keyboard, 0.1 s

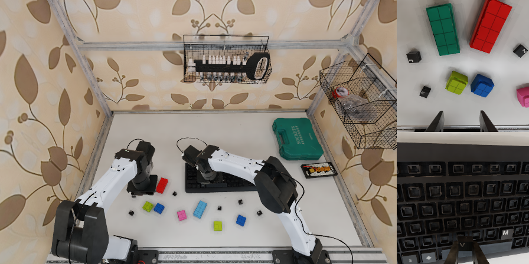R 49 868 433, 15 97 21, 99 -15 1, 14. L -210 801 341, 0 100 -2, 100 0 -1, 36. Camera 905, -1 78 63, 100 1 0

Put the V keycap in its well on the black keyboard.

R> f2 x6 L> x1
